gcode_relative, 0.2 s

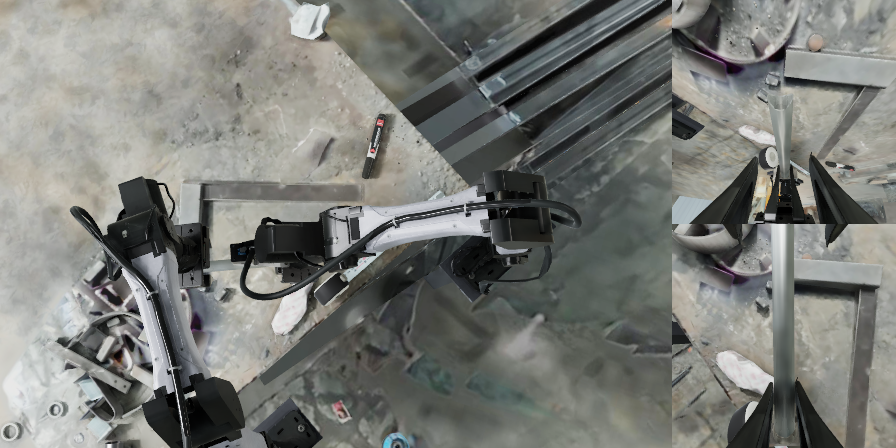R 249 45 101, 27 37 -89, 81 -59 -1, 20. L 321 142 141, -15 -16 -98, 80 -59 -3, 51. Camera 91 57 1210, 13 -12 -99, -66 -76 0

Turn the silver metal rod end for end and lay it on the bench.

T1 G91 G1 X0.3 Y0.2 Z-1.3 A-0.2 B0.1 C0.1 S0.0
T2 G91 G1 X0.0 Y0.0 Z0.0 A0.0 B0.0 C0.0 S50.3
